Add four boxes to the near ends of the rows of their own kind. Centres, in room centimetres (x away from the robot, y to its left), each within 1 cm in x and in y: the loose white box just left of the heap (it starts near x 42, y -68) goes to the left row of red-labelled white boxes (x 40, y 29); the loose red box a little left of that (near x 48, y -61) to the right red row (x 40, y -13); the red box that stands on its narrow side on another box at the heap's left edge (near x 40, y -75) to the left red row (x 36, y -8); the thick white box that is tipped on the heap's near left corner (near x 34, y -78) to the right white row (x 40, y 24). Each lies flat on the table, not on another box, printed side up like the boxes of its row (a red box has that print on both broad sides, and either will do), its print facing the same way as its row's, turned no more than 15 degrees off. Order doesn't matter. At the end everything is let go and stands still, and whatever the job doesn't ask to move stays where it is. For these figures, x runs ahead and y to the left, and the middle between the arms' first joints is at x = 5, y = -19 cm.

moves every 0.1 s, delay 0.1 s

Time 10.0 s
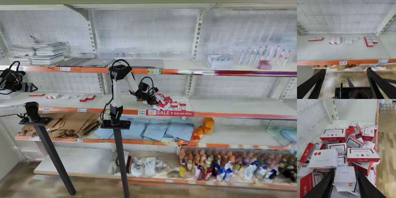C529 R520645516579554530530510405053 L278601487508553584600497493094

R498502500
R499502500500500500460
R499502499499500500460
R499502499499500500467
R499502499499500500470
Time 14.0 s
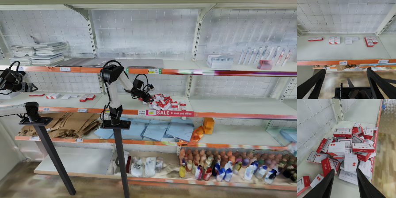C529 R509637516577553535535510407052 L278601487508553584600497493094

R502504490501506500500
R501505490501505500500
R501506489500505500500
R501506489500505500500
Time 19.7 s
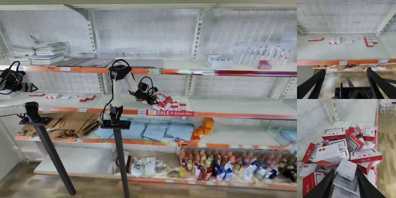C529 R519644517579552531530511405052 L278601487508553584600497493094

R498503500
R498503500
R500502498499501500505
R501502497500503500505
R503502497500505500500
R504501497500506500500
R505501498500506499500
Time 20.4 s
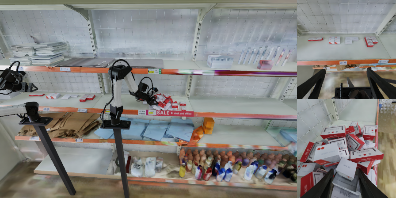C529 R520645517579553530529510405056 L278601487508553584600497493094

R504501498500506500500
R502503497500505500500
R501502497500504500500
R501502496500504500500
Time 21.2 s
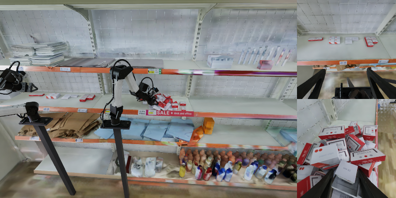C529 R521646517580553529528510404056 L278601487508553584600497493094

R500500496501504500500
R500500497501504500500
R500500497500504500500
R500500497500504500500
R501500496500504500500
R501500496500504500500
R501500496500504500500
R500500497500504500500
R500500496500504500500
R500500496500504500500
R501500496500504500500
R501500496500504500500
R501500496500504500500
R500500496500504500500
R500500496500504500500
R500500496500504500500
R501501496500503500500
R500501496500503500500
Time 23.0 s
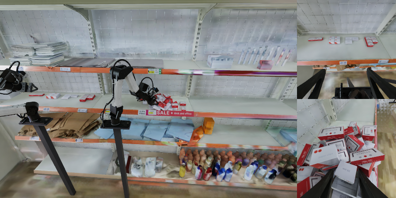C529 R521646517580553528527510404056 L278601487508553584600497493094

R500501497
R500501497
R500501497500503500460
R500501497500503500460
R500501497500503500462
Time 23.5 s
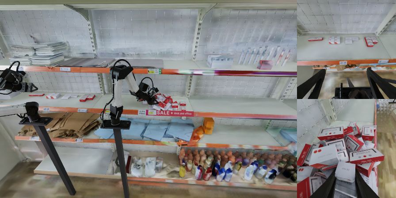C529 R521646517580553528526510404033 L278601487508553584600497493094

R500500497500503500468
R500500497500503500468
R500500497500503500468
R500500497
R500500497
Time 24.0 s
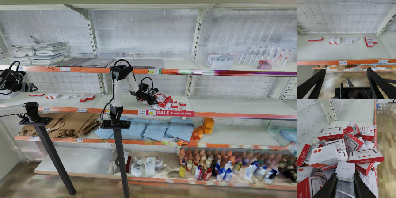C529 R521646517581553527526510404033 L278601487508553584600497493094

R500500498
hold
hold
hold
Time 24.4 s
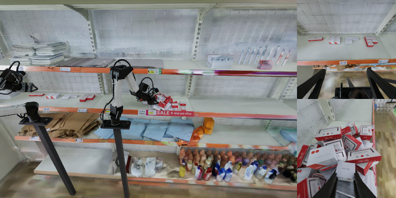C529 R521646516581553525524510403033 L278601487508553584600497493094

hold
hold
R498499500
R496497498
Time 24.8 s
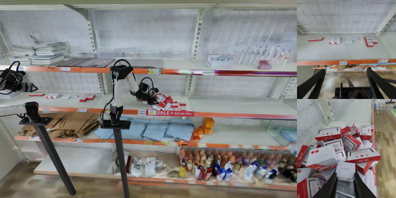C529 R521646516581553525523510403033 L278601487508553584600497493094

R494495496501499500490
R492492494502498499490
R489489491502498499490
R486487489503498498490
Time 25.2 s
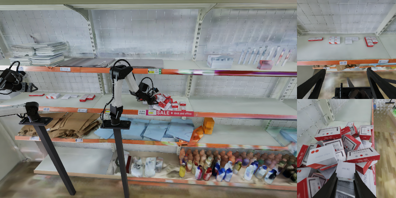C529 R520645515581552525523510403033 L278601487508553584600497493094

R484482489503498498490
R483480489502498499490
R474478489499495501490
R464480488496493503490
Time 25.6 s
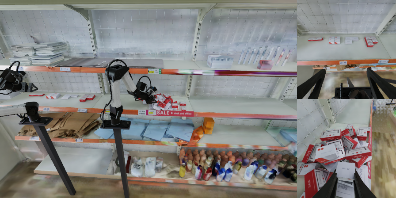C529 R516639513582550528525512404033 L278601487508553584600497493094

R468490489495493504490
R464501490491490506490
R459510490488487508490
R462511491489487507490
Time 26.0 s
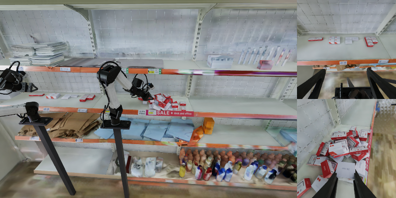C529 R507634512578554532533509406033 L278601487508553584600497493094

R459509495488484507490
R456511496487481508490
R449513499485476509490
R447513499485474509490
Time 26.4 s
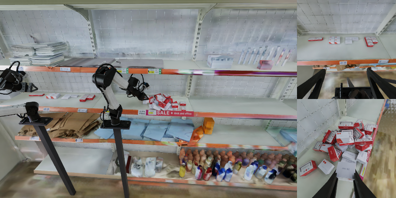C529 R495634513570561538546503411033 L278601487508553584600497493094

R448514499485474508490
R448514499485474508490
R449512499487473507490
R450509499488473507490
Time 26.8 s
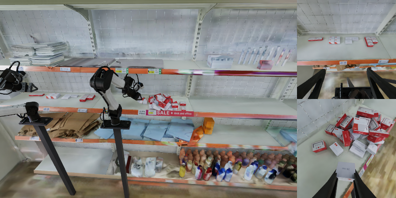C529 R479637514555571544566495425033 L278601487508553584600497493094

R452507500490473506490
R452506501490472506490
R452504501491472506490
R452502502492472506490
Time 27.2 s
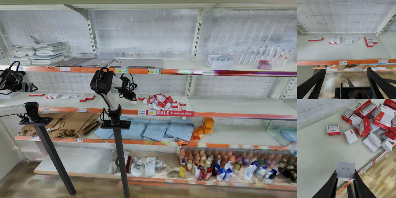C529 R465640514540578547582491444033 L278601487508553584600497493094

R452500502494471506490
R452499502495471506490
R452499501495471505490
R451499501496471505490
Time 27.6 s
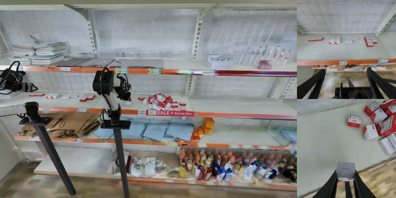C529 R452642514524583549594492468033 L278601487508553584600497493094

R451499501496471505490
R452499500496471505490
R452500500497471505490
R452502499497470505490
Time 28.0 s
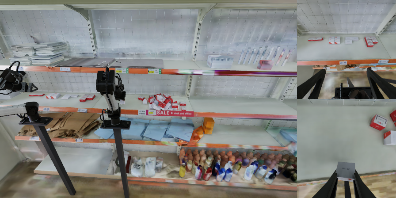C529 R438641515509585551600493494033 L278601487508553584600497493094

R452503498497470505490
R451502499498470506490
R450500501499470506490
R450499502500470507490
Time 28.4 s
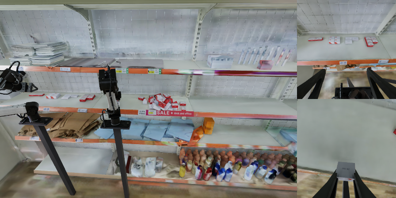C529 R425644513495588547598495520033 L278601487508553584600497493094

R451499504501470507490
R454498506503472507490
R461497506504477507490
R467498507504481507490
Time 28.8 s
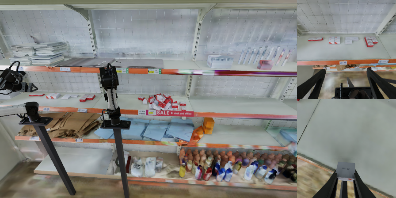C529 R414646512482589541591498542033 L278601487508553584600497493094

R471499507503484507490
R473500507503485506490
R475499506503486506490
R480496506503489506490
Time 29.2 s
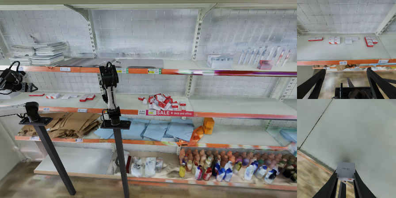C529 R409649513478590538586500551033 L278601487508553584600497493094

R484497505503491506490
R486499504503493506490
R488501503503494506490
R489504501503494506490
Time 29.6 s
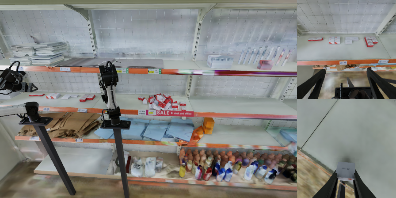C529 R408649514476589539585500553033 L278601487508553584600497493094

R490505499502494505490
R491506497501494505490
R492506494500494504490
R492505493499494504490
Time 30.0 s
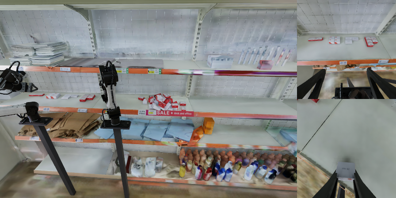C529 R407649516475588541585499553033 L278601487508553584600497493094

R493504493499494504490
R493504493499494504490
R493504493499494504490
R493504493499494504490
R493504493499494504490
R493504493499495504490
R493504493499495504490
R493504493499495504490
R493504493499495504490
R493504493499495504490
R494503494499495503490
